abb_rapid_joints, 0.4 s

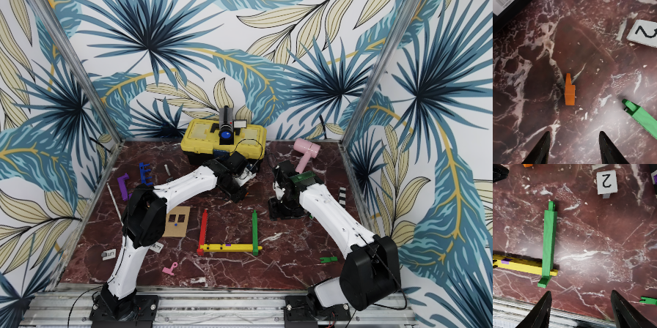R joints 22 83 69 -67 -4 13, 255 -190 148, 10 13 -99, 16 -98 -11, 55. L joints -42 128 108 -48 2 6, 384 -45 78, 24 -26 -94, -74 -67 0, 46. Camera -109 -63 898, 62 -1 -79, 0 -100 2
T_ROB_R: MoveAbsJ [21.8,82.9,68.7,-66.5,-4.0,13.2], vmax, fine, tool0;
T_ROB_R: g_MoveTo 55.3;
T_ROB_L: MoveAbsJ [-41.7,127.8,107.5,-48.4,1.6,5.5], vmax, fine, tool0;
T_ROB_L: g_MoveTo 46.3;

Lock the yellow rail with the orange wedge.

T_ROB_R: g_MoveTo 56.0;
T_ROB_L: MoveAbsJ [-41.4,131.6,110.2,-44.2,2.7,7.3], vmax, fine, tool0;
T_ROB_L: g_MoveTo 45.5;
